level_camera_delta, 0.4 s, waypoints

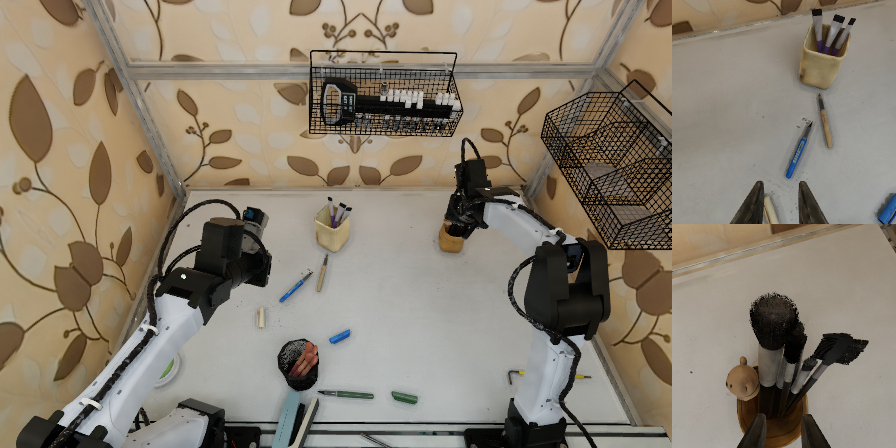R 336 717 653, 22 78 58, 94 -1 -34, 23. L -166 635 462, 22 65 73, 96 0 -29, 23. Camera 857, -1 75 66, 100 1 0

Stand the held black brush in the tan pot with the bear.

R451425405511458501501 L500500500500500500501
